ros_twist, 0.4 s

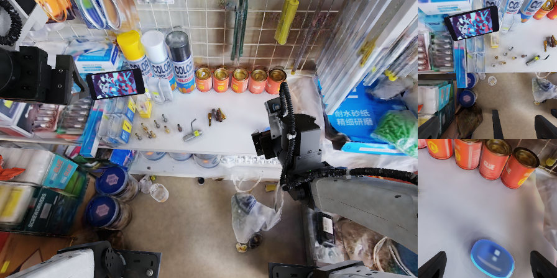R 367 -146 62, 83 8 -56, 26 -93 25, 87. L 271 273 313, 45 1 -89, 0 -100 -1, 94. Camera 57 -7 575, 46 7 -89, 7 -100 -4

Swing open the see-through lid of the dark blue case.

right_twist: {linear: {x: -0.003, y: 0.000, z: -0.007}, angular: {x: 0.31, y: -0.37, z: -0.43}}
right_gripper: {position: 0.087}
left_twist: {linear: {x: 0.000, y: 0.000, z: 0.000}, angular: {x: 0.00, y: 0.00, z: 0.00}}
left_gripper: {position: 0.094}
